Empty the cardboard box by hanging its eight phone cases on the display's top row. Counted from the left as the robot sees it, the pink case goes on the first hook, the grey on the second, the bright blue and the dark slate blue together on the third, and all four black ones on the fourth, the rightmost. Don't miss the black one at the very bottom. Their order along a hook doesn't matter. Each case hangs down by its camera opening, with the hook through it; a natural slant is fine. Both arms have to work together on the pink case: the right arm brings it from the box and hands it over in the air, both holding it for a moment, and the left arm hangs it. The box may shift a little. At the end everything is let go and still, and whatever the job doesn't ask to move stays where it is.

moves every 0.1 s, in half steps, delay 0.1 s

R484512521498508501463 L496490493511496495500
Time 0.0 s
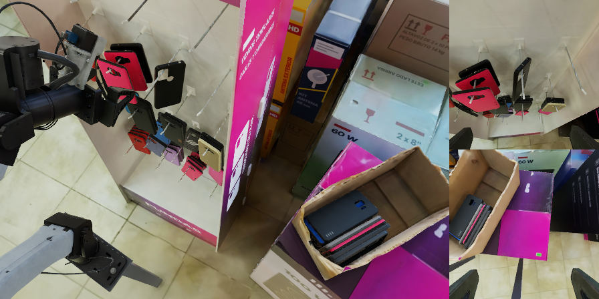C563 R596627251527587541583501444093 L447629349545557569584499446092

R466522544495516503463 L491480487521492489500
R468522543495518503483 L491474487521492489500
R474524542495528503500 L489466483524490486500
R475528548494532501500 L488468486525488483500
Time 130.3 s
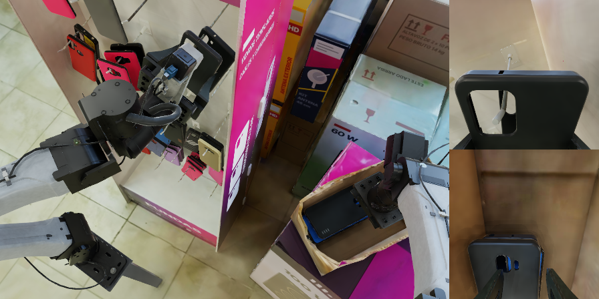C563 R579687303507599510543507410044 L488613349555504583578534447073

R503504501
R503504501
R503506501
R503504501
R503506501
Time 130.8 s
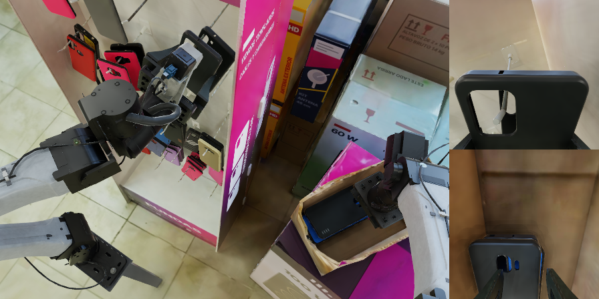C563 R579687303507599510543507410044 L488613349555504583578533447073

R503504501
R504506500
R503504501
R504510500498498501500 L503504505
R504516498496498502500 L507506510
R504522498494498501500 L510510515502500499490
R503524496494498501500 L513510516
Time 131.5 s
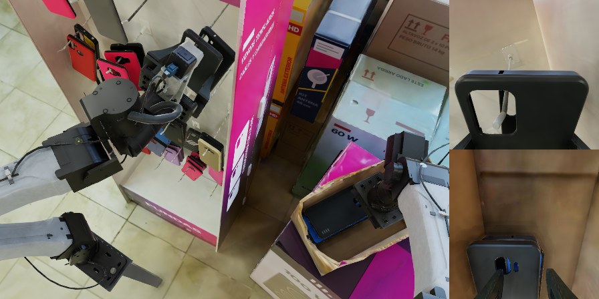C563 R579688303506599510543506410044 L489613350555504584578533447073

R503522496494498501500 L512514519
R503520496494498501500 L515520521
R503516496 L515518521
R503512496 L513512518
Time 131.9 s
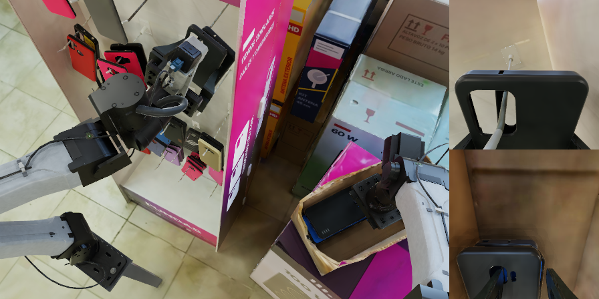C563 R579691303505600507543504410044 L490615354554503584579532448073

R504506498 L512506514
R503506496 L511502513
R504506498 L511500513
R503506496 L511498513
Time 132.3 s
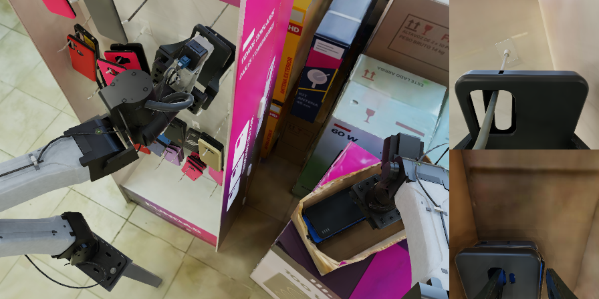C563 R579691303505600507543504410044 L492617357554504584578533447073

R503506496 L508494512
R503506496 L505492506
R503506496 L504492503
R503506496 L503492501
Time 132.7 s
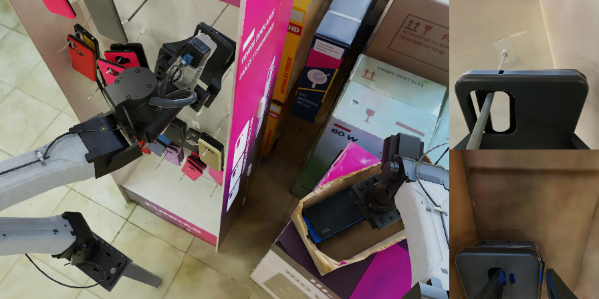C563 R579691303505600507543504410044 L493618358555504584578533447073

R501506497 L501492502
R501506497498500501495 L503492501
R501504497498500501495 L501492502
R501504497498500501494 L501492502
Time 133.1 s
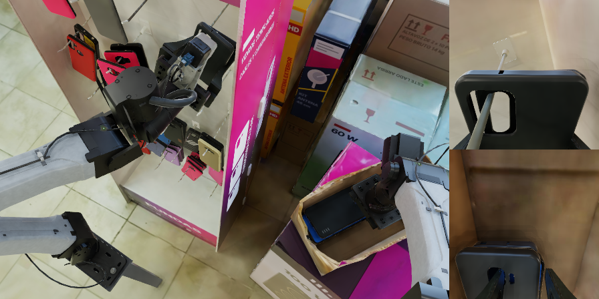C563 R579691303505600507543504410041 L493618358555504584578533447073

R502504499500500500494 L501494502
R500502500500500500494 L501494502
R501504497500500500494 L500494500
R501504497498500501494 L500494500
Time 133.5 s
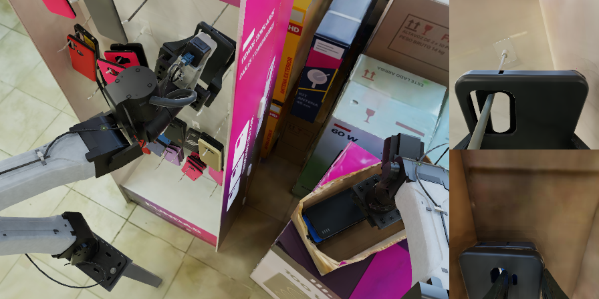C563 R579691303505600507543504410033 L493618358555504583578533447073

R501502497498500501494 L500494500
R501502497500500500495 L500494500
R501502497500500500507 L501494502
L500494500
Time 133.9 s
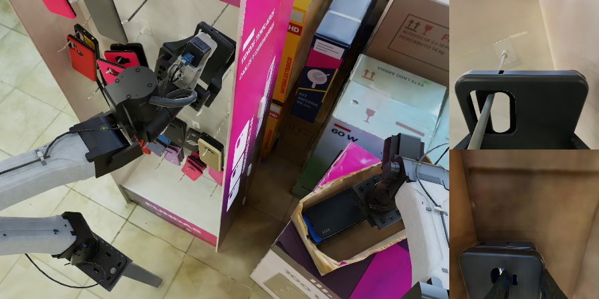C563 R579691303505600507544504410032 L493618358555504583578533447073

R501504497 L500496500
R501504497
R501504497
R499502498
R499504498
R501504497
R501502497
R501504497
R499502498
R499502498
R499504498
R499504498
R501488497 L500500500500500500514
R502472499 L500500500500500500512
